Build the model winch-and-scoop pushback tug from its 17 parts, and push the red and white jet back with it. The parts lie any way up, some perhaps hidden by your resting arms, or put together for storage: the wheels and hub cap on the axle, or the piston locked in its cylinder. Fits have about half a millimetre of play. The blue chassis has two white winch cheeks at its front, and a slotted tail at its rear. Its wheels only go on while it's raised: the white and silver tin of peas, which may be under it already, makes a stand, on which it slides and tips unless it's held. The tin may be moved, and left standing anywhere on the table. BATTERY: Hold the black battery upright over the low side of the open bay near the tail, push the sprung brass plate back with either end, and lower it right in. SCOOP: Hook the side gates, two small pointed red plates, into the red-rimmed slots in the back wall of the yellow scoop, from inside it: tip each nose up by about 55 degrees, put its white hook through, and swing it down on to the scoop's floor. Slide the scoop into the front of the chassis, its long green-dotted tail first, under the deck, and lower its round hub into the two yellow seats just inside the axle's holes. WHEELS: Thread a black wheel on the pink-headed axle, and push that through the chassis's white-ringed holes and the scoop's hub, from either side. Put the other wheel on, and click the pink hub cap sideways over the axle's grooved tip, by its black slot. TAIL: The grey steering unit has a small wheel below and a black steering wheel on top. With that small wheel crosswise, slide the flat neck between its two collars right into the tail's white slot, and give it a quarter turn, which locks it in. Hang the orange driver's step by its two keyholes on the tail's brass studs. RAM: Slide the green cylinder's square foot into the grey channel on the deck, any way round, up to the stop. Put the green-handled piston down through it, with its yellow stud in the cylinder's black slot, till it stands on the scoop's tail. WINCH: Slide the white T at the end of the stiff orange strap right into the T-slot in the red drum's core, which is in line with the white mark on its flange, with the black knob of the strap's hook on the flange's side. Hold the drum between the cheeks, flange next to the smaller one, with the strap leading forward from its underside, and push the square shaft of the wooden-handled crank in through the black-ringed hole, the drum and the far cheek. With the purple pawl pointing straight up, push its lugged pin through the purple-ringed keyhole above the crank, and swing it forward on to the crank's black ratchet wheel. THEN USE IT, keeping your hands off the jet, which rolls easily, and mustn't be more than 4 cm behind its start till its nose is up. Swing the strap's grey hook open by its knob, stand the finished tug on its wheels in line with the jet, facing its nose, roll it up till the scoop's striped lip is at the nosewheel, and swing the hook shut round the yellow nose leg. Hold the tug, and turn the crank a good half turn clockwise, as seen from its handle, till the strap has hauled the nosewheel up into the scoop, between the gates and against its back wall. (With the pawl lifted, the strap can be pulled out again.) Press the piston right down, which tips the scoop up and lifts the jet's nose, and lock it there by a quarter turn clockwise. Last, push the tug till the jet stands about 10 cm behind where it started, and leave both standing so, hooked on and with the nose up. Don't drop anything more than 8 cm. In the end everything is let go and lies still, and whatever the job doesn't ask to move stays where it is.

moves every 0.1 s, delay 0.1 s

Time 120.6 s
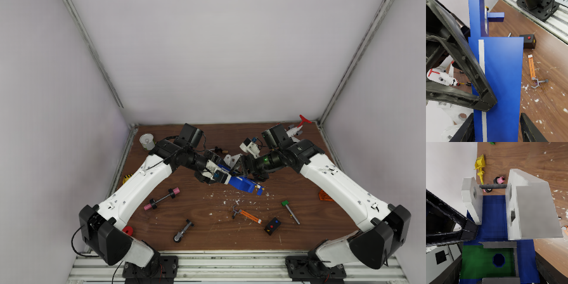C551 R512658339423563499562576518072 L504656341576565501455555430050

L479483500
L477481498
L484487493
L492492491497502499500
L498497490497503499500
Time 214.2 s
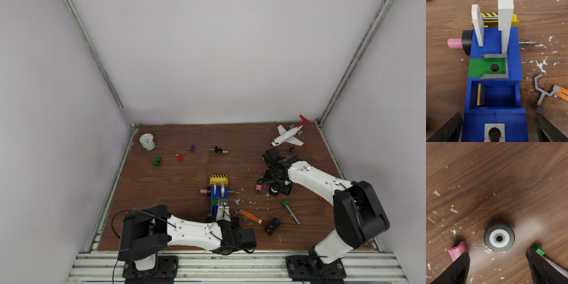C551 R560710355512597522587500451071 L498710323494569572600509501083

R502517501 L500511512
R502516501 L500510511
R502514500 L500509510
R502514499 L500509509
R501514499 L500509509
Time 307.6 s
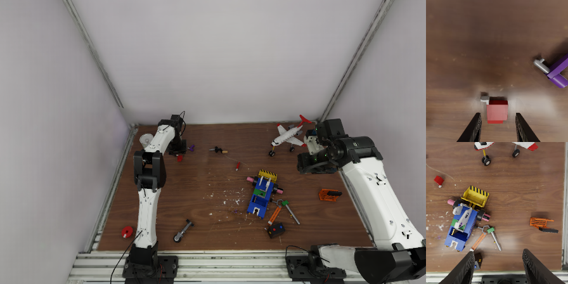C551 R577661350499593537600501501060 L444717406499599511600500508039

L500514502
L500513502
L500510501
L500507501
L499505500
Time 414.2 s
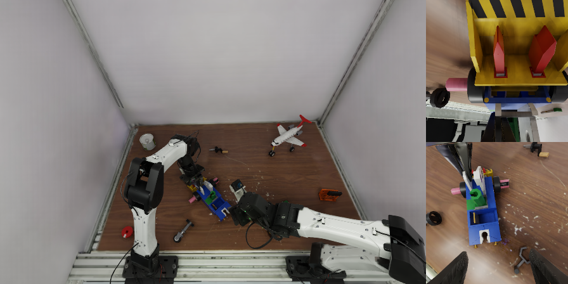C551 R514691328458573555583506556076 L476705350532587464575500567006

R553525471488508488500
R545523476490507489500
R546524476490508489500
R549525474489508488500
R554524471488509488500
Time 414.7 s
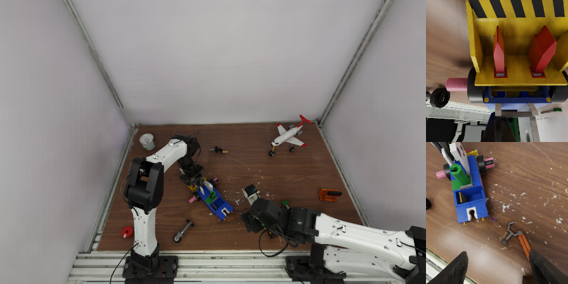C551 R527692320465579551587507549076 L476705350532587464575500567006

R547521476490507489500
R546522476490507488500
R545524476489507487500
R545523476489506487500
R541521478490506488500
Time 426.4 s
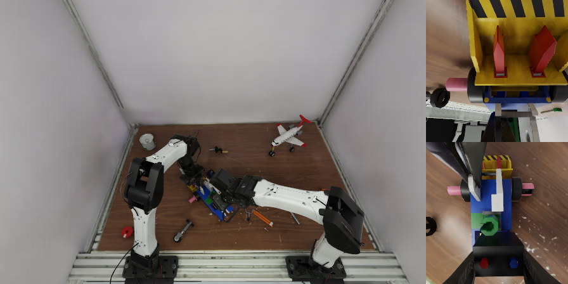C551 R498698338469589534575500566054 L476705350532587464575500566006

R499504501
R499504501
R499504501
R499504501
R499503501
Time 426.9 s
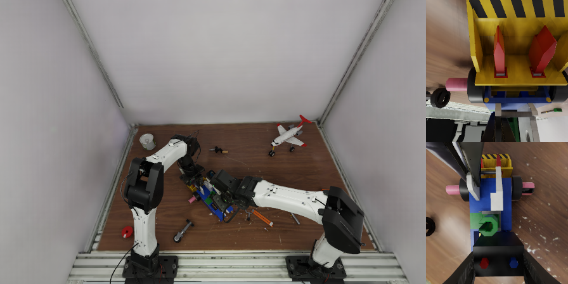C551 R498699338469589534575501566054 L476705350532587464575500566006

R499503500
R499503501
R499503501
R499503501
R500502500
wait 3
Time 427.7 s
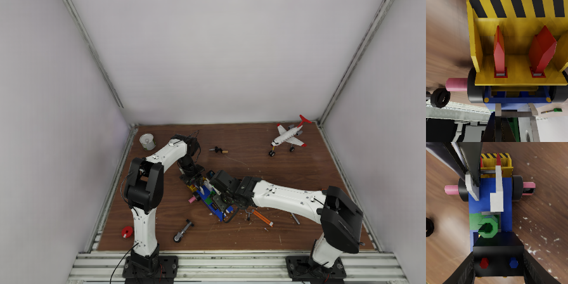C551 R497700338469589534575500566054 L476705350532587464575500566006

R500503500
R500506500
R500506500
R500507500
R500508500
R499507500
R499505500
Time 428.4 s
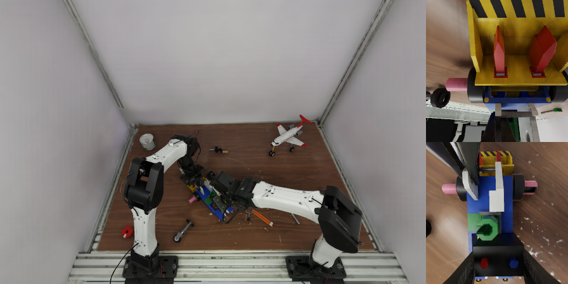C551 R497702338469589534575501566054 L476705350532587464575500566006

R500503500
hold
hold
hold
R499500499
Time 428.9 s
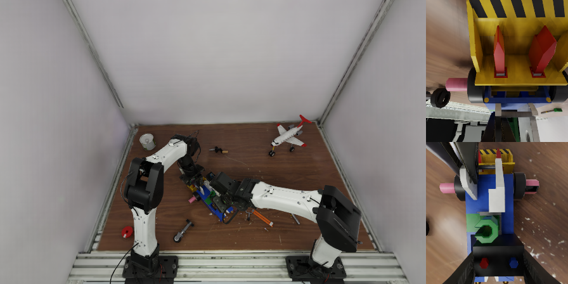C551 R497703338469589534575500566054 L476705350532587464575500566006

R497500497
R496500496
R495500495
R494499495
R493498494
R494498495
R495497496
R495497497
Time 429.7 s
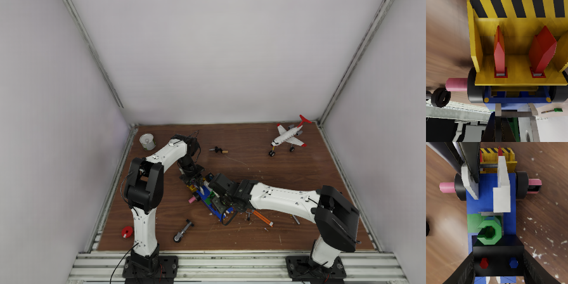C551 R496704338470589534575500566054 L476705350532587463575500566006

R495497497
R495496497
R496496497
R496496497
R496497498
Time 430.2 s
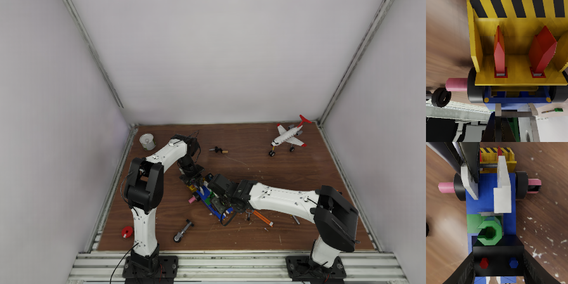C551 R496704337471589535576499565054 L476705350532587463575501566006

R497497498 L501501502
R497497499 L501501503
R497497500 L501501503
R498497500 L501501503
R498498500 L501501503
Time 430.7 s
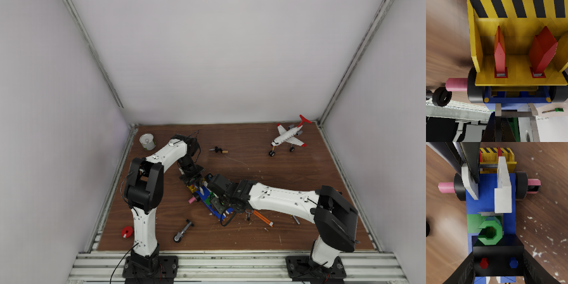C551 R496704337471589535576499565054 L476705350532587463575501566006

R498498500 L501501503
R498498500 L501501503
R498498500 L501501502
R498498500 L502501502
R498498500 L502501502
R498499500 L501501503
R498499500 L501501503
R498499500 L501501502
R498499500 L501501502
R497498498 L501500502
R496498496
R496498496
R497498497
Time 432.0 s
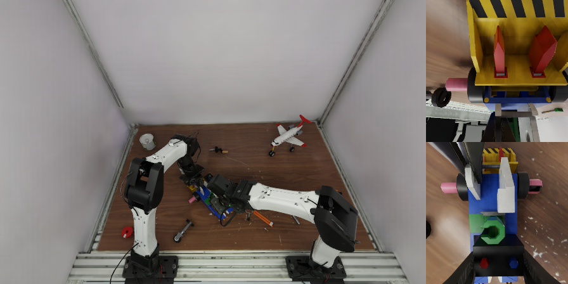C551 R496703337471589535576499566054 L476705350532587463575500566006

R498499498
R498499498
R498499498
R498499498
R499499499
hold
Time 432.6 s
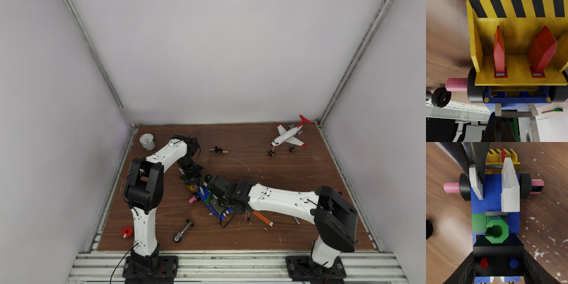C551 R495703336471589535576499566054 L476705350532587463575500566006

hold
R499501500
R499503500
R499505501
R499507501
R499507501
R500507501
R500507501
R500507501
R500507501
R500507501
R500507501
R500507500
R500507500
R500506500
R500504500
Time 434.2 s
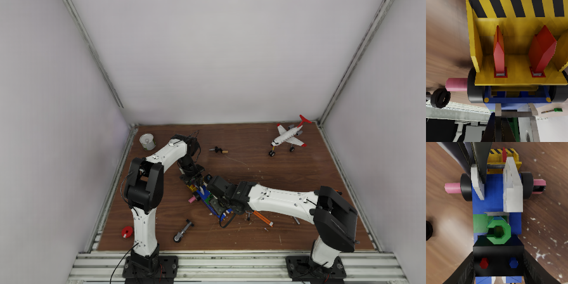C551 R495704337470589536576499565054 L476705350532587464575500566006

R501503500
hold
hold
R501501500
R501503500
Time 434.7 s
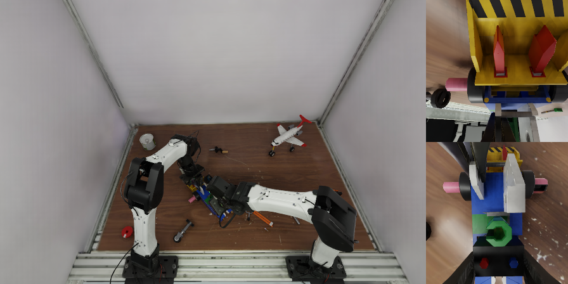C551 R495705337470589535576499565054 L476705350532588464575500566006

R502505501
R502506502
R503507502
R503507503
R503506503501500499490
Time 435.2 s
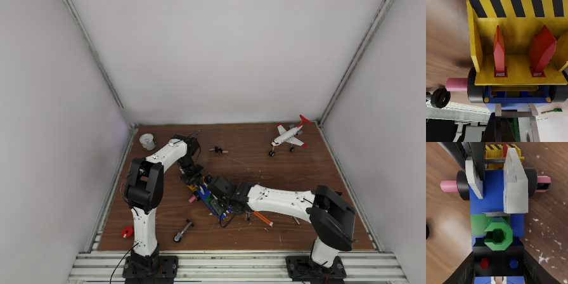C551 R495707337469589535576501565054 L476705350532588464575500566006

R503505503
R503503503
R504502503
R504501503
R504500502
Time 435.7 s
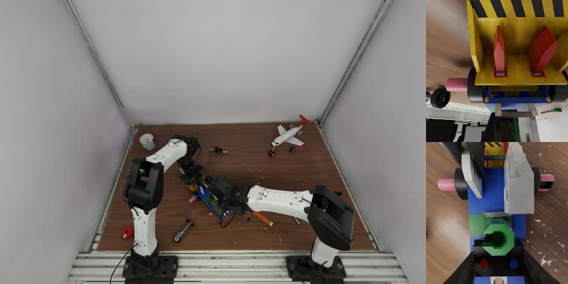C551 R495708337469589534575501566054 L476705350532588464575500566006

R504500502
R504500502
R504500502
R504500502
R504500502
R503500502
R503500502
R502500501
R502500501
R502500501
hold
hold
R501499500
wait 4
R500500500
hold
R500500500500500500515
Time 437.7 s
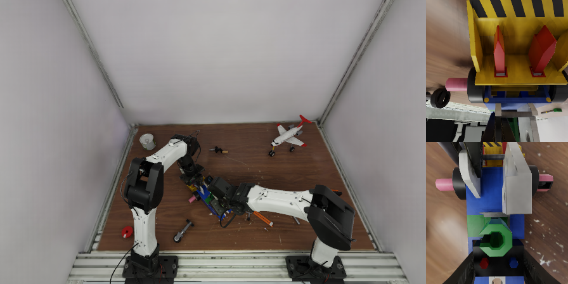C551 R495708337469589535575500566054 L476705350532588464575500566006

R500500500500500500515
R500500500500500500511
L498501499
L498501498
L498501498
L498501498
L497501498
L497501498
L498501498
L498501498
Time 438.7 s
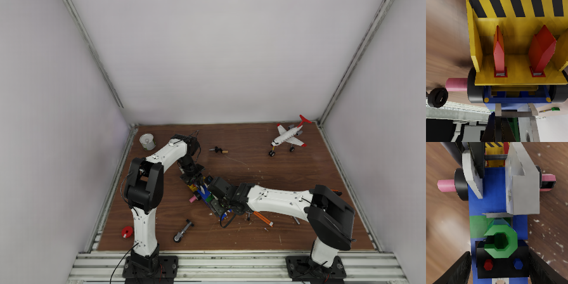C551 R495708337469589535575500566068 L477705351533587464574499567006

L498501498
L498501498
L498501499
L498501499
L498501499
L498501499
L498501499
hold
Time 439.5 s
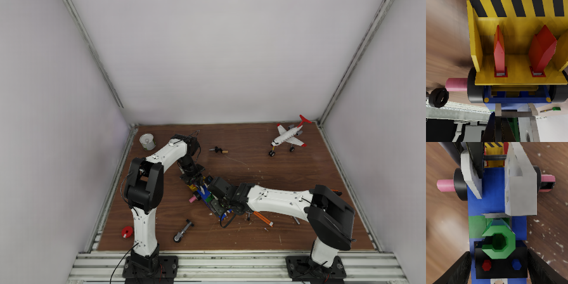C551 R495708337469589535575500566068 L476705351533587464575499566006

hold
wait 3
R502493497
R505485494
R517478492498501499500
R528472490496502498500
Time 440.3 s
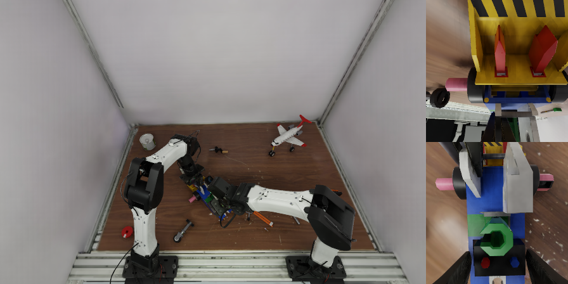C551 R496707337470589534575500566068 L476705350532588464575500566006

R547478494491504495492
R563490498486506491492
R578504502481508487486
R584513498478507484490
R585516494477505484495
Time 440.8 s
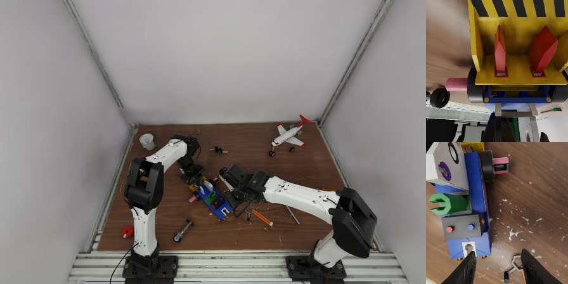C551 R514701340478594527582503558054 L476705350532587464575500566006

R585515490476504485500
R584514489475503486500
R583513487475502486500
R580513487474502486500
R577513488474501486500
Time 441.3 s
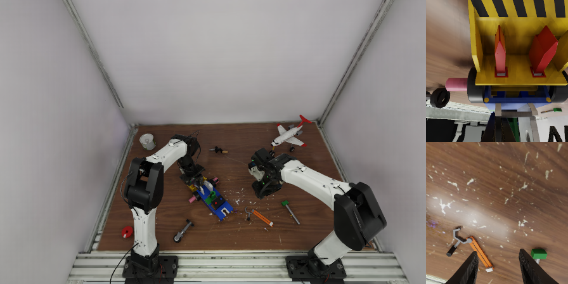C551 R546705345496600506589501545051 L476705350532587464575500566006

R565511488476500488500
R555508486479499490500
R534504483484497493500
R519501483488496496500
R509499483491496497500
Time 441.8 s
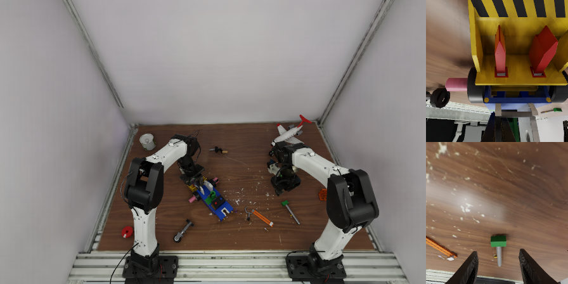C551 R567709347506599486592500540051 L476705350532587464575500566006

R506499485492497498500
R505499485493498498500
R505500486493498498500
R505500488494499498500
R504501491495499498500
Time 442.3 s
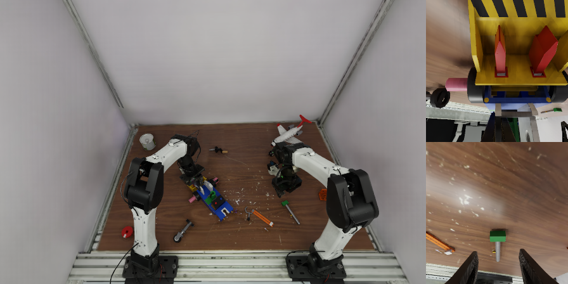C551 R568709345507598483591501542051 L476705350532587464575500566006

R502500494
R501500497
hold
hold
hold
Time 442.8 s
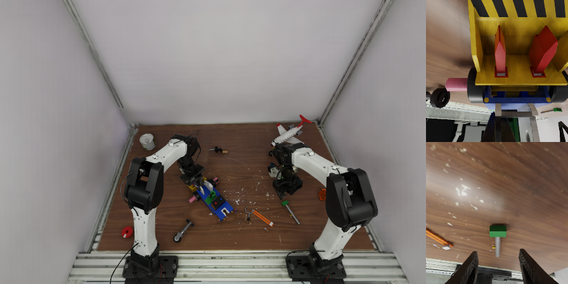C551 R569709343509597479591501543051 L476705350532587464575500566006

R500510499
R501517497
R502521495
R502522496500500499500
R501520499
R500518500
R501516499
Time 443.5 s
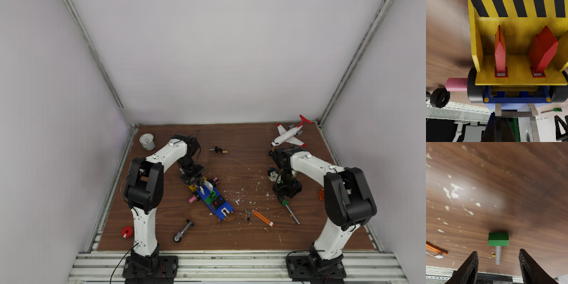C551 R570715341510597478590500543051 L476705350532587464575500566006

R501514499
R501514499
R501514499
R501513499
R501510499
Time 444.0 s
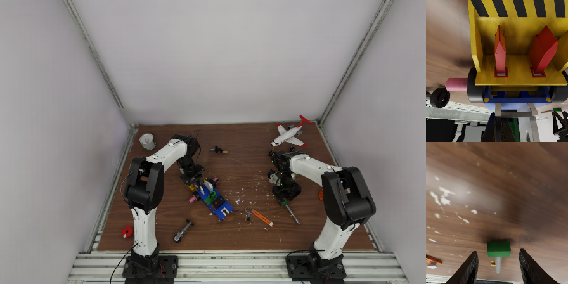C551 R570719340510597479590500543051 L476705350532587464575500566006

R500508500
R500506499
R500506499
R500505498499500499492
R501505498499500499492
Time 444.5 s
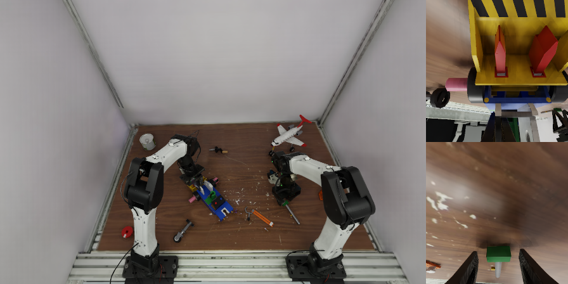C551 R570720341510597479590500543050 L476705350532587464575500566006

R501504498499500499484
R501502499500500500484
R500501500500500500484
R500500500500500500484
R499500500500500500484
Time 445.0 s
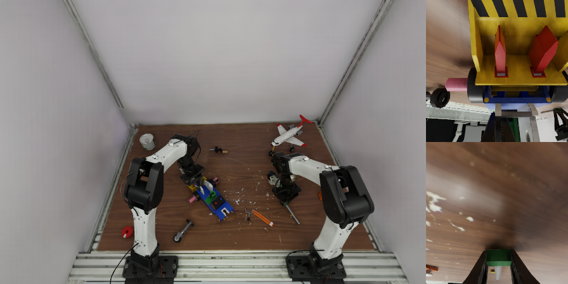C551 R570721340511597478590500543028 L476705350532587464575500566006

R500500501501500500484
R500500501500500500492
R500500501500501500492
R500500501500500500492
hold
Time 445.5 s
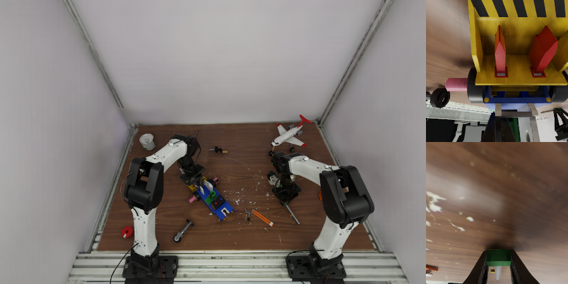C551 R570721340511597478590500543028 L476705350532587464575500566006

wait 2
R499492500
R499483500
R491471501505500503490
R482460501509499506490
R465453500518497512490
R450452500524497516490
R439456499528497521490
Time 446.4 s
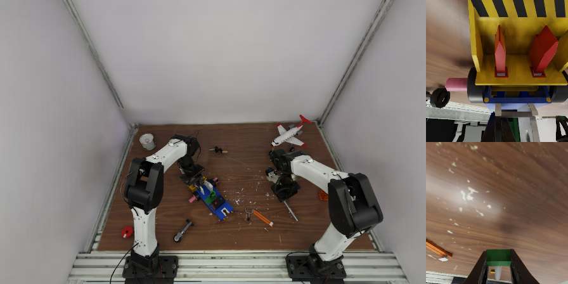C551 R565711341506599490589499546028 L476705350532587464575500566006

R436462499529498523490
R434464503530498525490
R432462508532499526490
R430459512534499527490
R429456515535499528490
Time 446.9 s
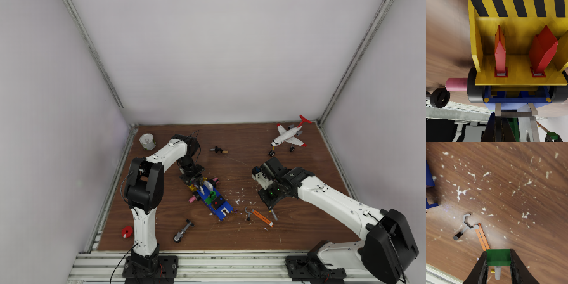C551 R539698337478594527583503556028 L476705350532587464575500566006

R430453517536500529490
R430448519537501530490
R430443520538501531490
R429438520539501532490
R430433520540501534490
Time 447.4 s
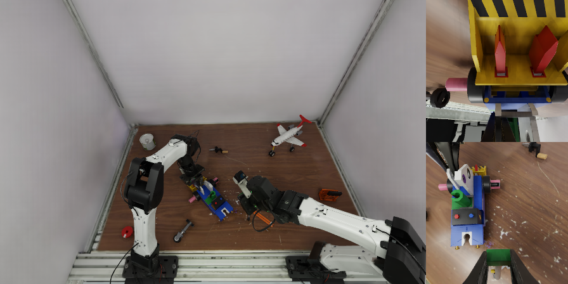C551 R513689337453569555576501565028 L476705350532587464575500566006

R431433519539500534490
R442436517535501531490
R451435514531500529490
R470440511524501524490
R481443509518501522490
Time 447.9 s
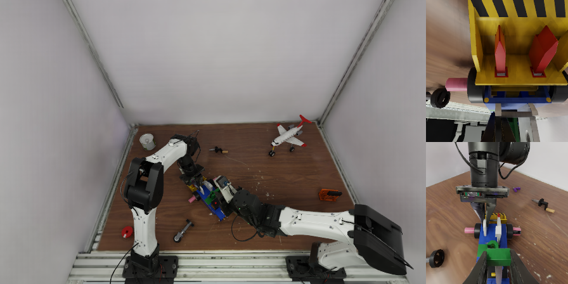C551 R494683340440540569574494568028 L476705350532587464575500566006

R487445506513501521490
R493457504509501516490
R495468502507501512490
R496472501506500510490
R497476500505500508490
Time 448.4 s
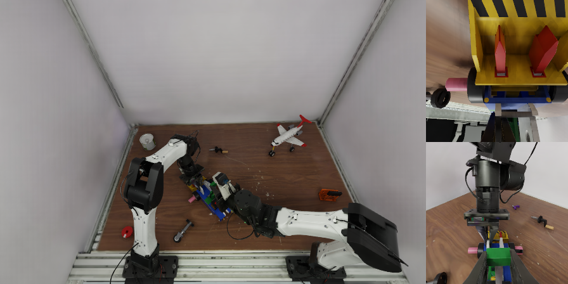C551 R491675342436526572575498567028 L476705350532587464575500566006

R498482500503500506490
R499486499502500504490
R500490500501500503490
R500492500
R500496500
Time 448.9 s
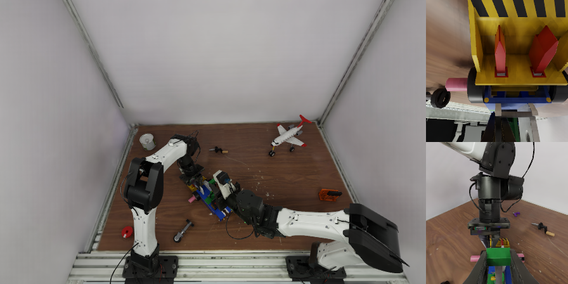C551 R490670342435520573575500566028 L476705350532587464575500566006

hold
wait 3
R500500500501500501490
R500500500502499503490
R500500500504499505490
R501504500505499507490
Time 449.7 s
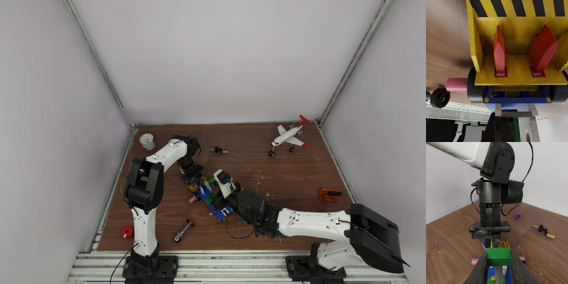C551 R490668342434517573575501566027 L476705350532587464575500566006

R503510500506498506490
R502514500506498506490
R501513500506498506490
R501510500506498506490
R501510500505498505490
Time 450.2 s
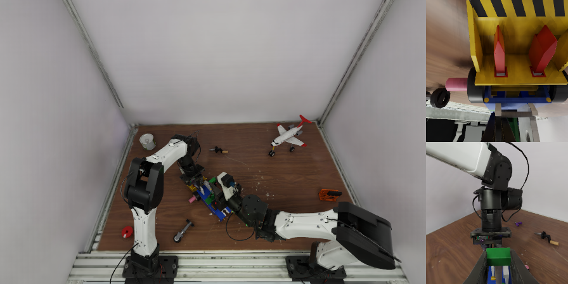C551 R490668341433505574574504567027 L476705350532587464575500566006

R502511500504498503490
R502513500
R502516500
R502516501
R502517501499499497490
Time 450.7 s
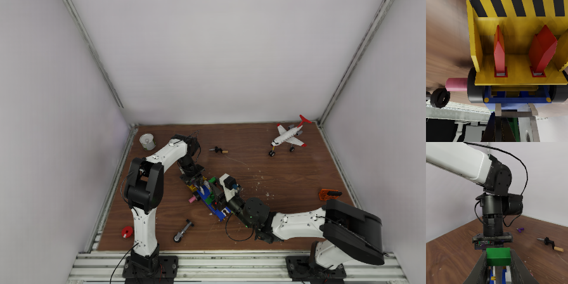C551 R490667341432497573573506568027 L476705350532587464575500566006

R502518500499499496490
R502519500499499496490
R502519500499499495490
R502520500498499495490
R501517500498499495490
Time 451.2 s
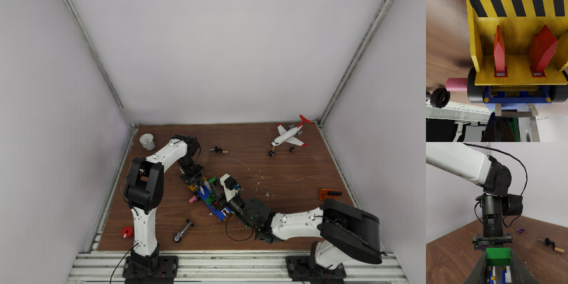C551 R491669342432497573573506568027 L476705350532587464575500566006

R500510500499499497490
R500506500
R500504500
hold
hold
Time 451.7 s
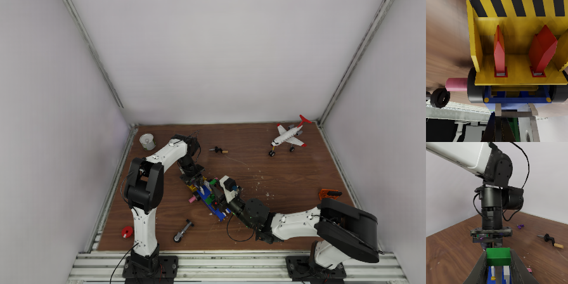C551 R491672341431499572572505569027 L476705350532587464575500566006

hold
hold
R500501501
R500501501
R500500501
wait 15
R500498500
R501498501
R501498501
R500498500
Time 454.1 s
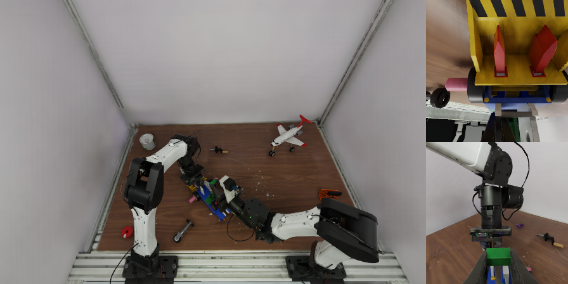C551 R491672342431500573573504569027 L476705350532587464575500566006

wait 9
R501499500
R501500500
R501501500
R500502500
R500503500
R500505499
R500506499
R500507499
R500508500
R500510499
